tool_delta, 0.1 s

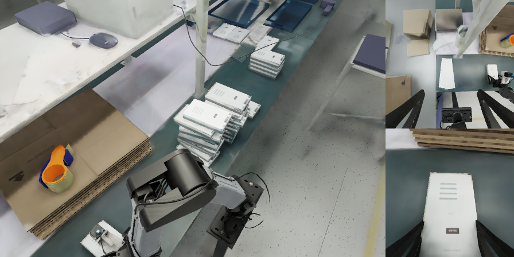R -226 806 186, -55 76 34, 55 3 84, 84. L -468 412 -116, -40 87 30, 58 -1 81, 95. Camera 834, 1 77 63, 100 -1 0

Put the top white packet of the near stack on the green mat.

R501510505495506499494 L500500500
